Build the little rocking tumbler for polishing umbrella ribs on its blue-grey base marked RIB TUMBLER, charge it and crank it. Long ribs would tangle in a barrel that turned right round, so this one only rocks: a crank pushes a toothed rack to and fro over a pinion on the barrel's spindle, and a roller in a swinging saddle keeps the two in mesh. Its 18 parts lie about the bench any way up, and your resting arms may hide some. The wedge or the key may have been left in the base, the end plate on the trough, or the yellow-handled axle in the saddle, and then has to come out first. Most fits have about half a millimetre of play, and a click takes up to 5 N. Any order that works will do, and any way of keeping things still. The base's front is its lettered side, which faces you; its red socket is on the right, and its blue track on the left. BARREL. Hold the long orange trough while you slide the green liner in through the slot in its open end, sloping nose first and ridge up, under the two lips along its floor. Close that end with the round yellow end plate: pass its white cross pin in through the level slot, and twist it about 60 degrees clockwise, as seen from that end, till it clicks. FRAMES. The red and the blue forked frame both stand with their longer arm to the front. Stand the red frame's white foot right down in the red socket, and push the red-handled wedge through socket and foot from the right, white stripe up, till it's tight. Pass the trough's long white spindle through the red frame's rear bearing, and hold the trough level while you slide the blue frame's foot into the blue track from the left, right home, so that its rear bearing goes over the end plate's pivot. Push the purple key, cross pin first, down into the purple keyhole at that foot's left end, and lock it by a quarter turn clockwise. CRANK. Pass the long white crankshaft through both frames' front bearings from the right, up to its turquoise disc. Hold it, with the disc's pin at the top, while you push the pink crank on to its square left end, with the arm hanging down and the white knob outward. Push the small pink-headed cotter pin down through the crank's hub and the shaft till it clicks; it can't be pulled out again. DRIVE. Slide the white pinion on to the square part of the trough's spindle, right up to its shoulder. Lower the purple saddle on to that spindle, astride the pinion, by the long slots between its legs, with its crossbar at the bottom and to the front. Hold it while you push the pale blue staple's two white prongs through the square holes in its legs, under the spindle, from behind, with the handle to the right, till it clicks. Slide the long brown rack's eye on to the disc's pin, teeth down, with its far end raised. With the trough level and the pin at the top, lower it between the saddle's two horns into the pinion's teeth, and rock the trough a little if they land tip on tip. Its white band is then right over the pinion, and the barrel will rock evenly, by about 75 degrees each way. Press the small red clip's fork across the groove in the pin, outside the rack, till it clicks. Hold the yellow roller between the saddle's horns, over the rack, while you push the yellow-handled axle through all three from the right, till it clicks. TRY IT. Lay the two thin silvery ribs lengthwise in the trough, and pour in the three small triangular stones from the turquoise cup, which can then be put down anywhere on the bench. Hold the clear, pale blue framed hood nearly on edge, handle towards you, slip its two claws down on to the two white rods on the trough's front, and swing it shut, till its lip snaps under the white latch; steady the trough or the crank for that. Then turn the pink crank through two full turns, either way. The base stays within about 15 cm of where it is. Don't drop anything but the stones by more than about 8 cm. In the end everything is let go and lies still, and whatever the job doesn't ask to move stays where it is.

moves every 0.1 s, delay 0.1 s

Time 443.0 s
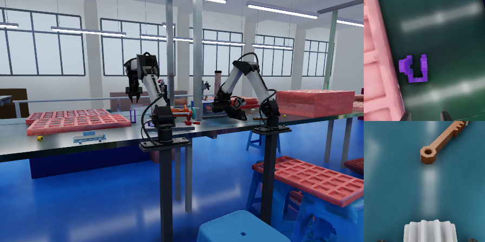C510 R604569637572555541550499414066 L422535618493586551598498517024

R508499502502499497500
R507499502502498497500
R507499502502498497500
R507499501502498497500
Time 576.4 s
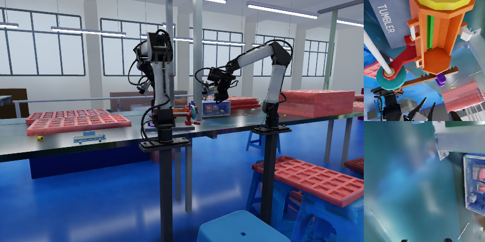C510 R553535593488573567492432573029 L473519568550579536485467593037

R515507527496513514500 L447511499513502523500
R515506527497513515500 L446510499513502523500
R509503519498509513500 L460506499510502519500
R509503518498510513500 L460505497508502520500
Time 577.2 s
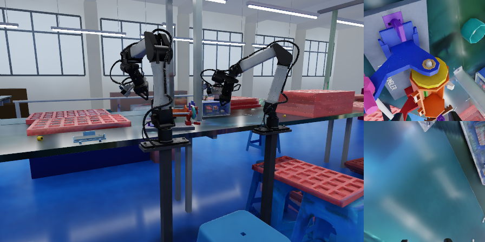C510 R564540608495576565521437575029 L448525565527583549493450587037

R511502519501510514500 L458504491504501521500
R518504525501513515500 L450505488504500523500
R512501519501510513500 L459503490503500520500
R510501518502509513500 L460503489502501520500
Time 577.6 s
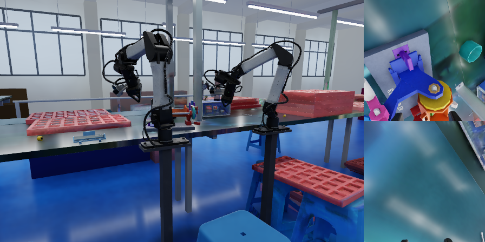C510 R570542613498576565534440572029 L437528562517584552498447585037

R511501520502510514500 L457502489502501522500
R518503525502513515500 L450503485502500524500
R512500519503509513500 L459501487501499520500
R511499518504509514500 L459500487500500521500
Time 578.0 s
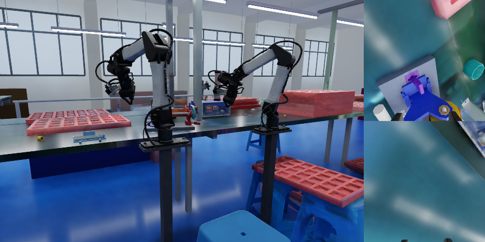C510 R576544619501577564546443568029 L427530558506584554503446584037

R512499519504509515500 L456500486499500522500
R519500525504513515500 L449502482499499524500
R512499519504509513500 L458500485499499520500
R511498519505508513500 L458500485498499521500
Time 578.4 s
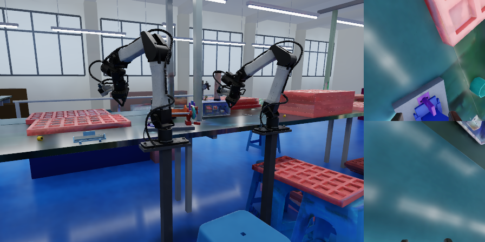C510 R582545625502576565558446561029 L417532554494584554508447584037

R513500520505509514500 L456500483497499522500
R521501525506512514500 L449502478495498523500
R514499519506509512500 L457499482496498520500
R513498519506509512500 L457499482495498520500
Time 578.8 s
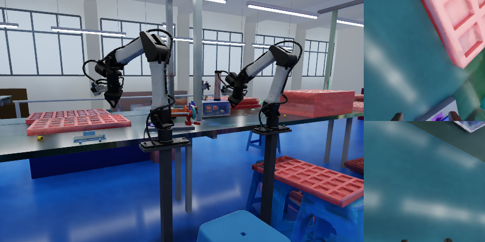C510 R588546630504576565568450553029 L407532548482583552514449585037

R515499520506509513500 L456502481494498520500
R523502525506512513500 L449504475493497521500
R516502518506509511500 L458504480493498518500
R515503519506508511500 L457505479492498518500
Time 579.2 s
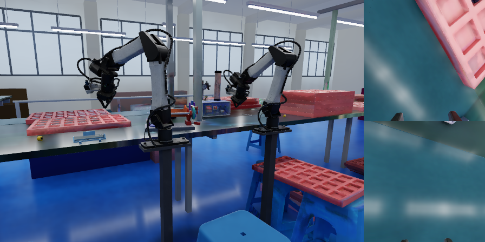C510 R595546635506574567578455543029 L398532543470581550518453587037

R518503520507509511500 L456508477491497518500
R527504524507512512500 L450509471490496519500
R530504525508513512500 L447509465488494520500
R529502525509512513500 L448506464488495520500
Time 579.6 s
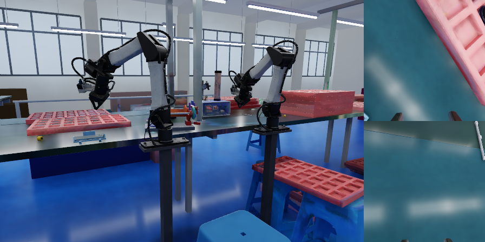C510 R603548640509573567585459532029 L389534536460580545520460589037

R529501525510512513500 L449504464487495520500
R518499519509508510500 L460502474489496516500
R519499518509507509500 L461503472488496516500
R524500519510508510500 L460503469488495516500
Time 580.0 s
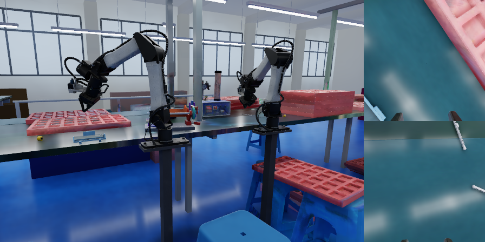C510 R611549646512572569591465520029 L380535528450578538522469592037

R534501521510511510500 L455503461486493517500
R525501516509508508500 L463503468488494514500
R524499516510508508500 L463503468487494514500
R527498516511508509500 L461502467487494515500
